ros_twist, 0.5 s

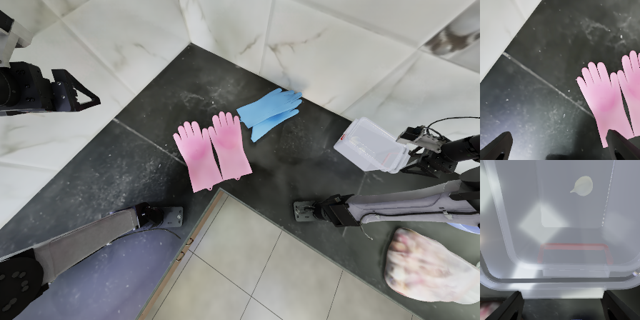R 157 -600 124, -2 3 -100, 70 -71 -3, 76. L 272 357 318, 47 0 -88, 3 -100 2, 92. Camera 55 5 566, 28 -3 -96, -4 -100 2

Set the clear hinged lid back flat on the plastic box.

right_twist: {linear: {x: 0.002, y: -0.006, z: -0.004}, angular: {x: 0.00, y: 0.00, z: 0.00}}
right_gripper: {position: 0.060}
left_twist: {linear: {x: 0.000, y: 0.000, z: 0.000}, angular: {x: 0.00, y: 0.00, z: 0.00}}
left_gripper: {position: 0.092}
